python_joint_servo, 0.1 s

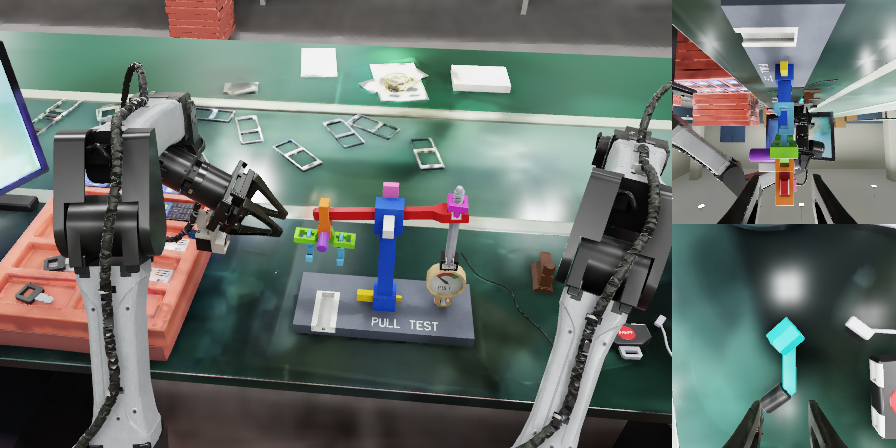R joints -22 139 123 -62 17 69, 466 -440 64, 8 -35 -93, -100 3 -10, 34. L joints 8 122 104 -87 58 -73, 387 109 178, -2 -86 -51, 100 -2 0, 38. Camera -262 -45 730, 76 8 -64, 10 -99 0
right.servo_j([-0.383, 2.428, 2.152, -1.079, 0.302, 1.202])
right.gripper.move(0.034)
left.servo_j([0.132, 2.132, 1.821, -1.516, 1.016, -1.278])
left.gripper.move(0.038)

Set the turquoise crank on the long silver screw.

right.servo_j([-0.382, 2.450, 2.172, -1.104, 0.301, 1.203])
left.gripper.move(0.039)
